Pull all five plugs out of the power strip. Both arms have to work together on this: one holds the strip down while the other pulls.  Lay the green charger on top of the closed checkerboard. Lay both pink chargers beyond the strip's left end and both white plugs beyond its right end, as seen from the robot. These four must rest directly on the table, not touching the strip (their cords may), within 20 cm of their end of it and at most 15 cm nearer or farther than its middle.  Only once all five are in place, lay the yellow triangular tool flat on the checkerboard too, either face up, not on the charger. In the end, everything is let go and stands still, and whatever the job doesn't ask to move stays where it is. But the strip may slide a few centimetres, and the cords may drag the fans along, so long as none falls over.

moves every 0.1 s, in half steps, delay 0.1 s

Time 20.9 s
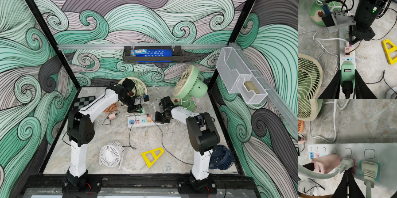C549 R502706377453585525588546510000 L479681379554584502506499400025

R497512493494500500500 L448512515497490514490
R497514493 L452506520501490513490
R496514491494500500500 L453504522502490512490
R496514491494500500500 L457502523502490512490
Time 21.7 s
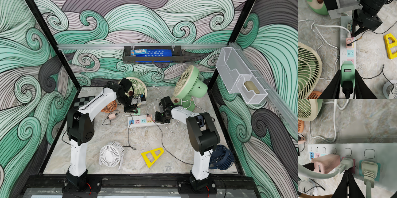C549 R502706377453585525588546510000 L472682381548588503511498401026

R496514491494500500500 L502504499
R496514491494500500500
R496514491494500500500
R496514491494500500500
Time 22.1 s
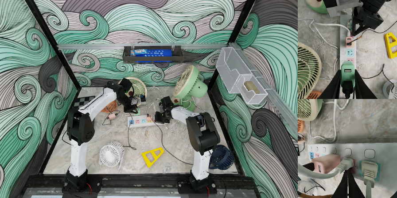C549 R502706377453585525588546510000 L472682381547588503511497401026

R496514491494500500500
R496514491494500500500
R496514491494500500500
R496514491494500500500
R496514491494500500500
R496514491494500500500 L475490497
R496514491494500500500 L448482494
R496514491494500500500 L399468487500498500490
R496514491494500500500 L361452478499496503490
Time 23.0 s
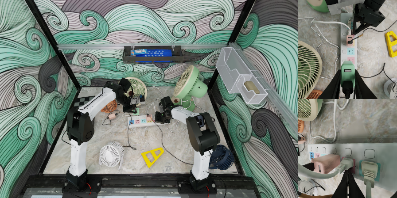C549 R502706377453585525588546510000 L466683382546589502511497401026

R496514491494500500500 L341438470497492508490
R496514491494500500500 L339434465495488510490
R496514491494500500500 L340456456487482522490
R496514491494500500500 L339474452480474531490
